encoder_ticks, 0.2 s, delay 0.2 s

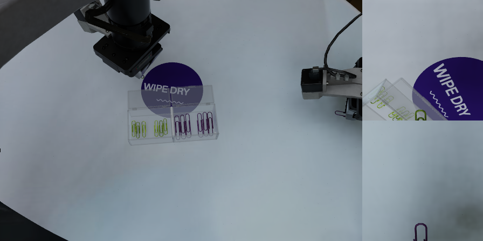R joints 4 89 58 -59 1 -71, 253 -289 58, -2 0 -100, 97 -25 -1, 9. L joints -35 124 111 -81 1 -86, 333 78 92, -5 4 -100, 77 -63 -7, 7. Camera 55 18 567, 36 -2 -93, -4 -100 0
2092,3058,2709,1371,2057,1237,9,1647,3457,3314,1130,2055,1070,7

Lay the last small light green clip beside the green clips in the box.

2092,3058,2709,1371,2057,1237,4,1580,3329,3176,1174,2053,1277,2
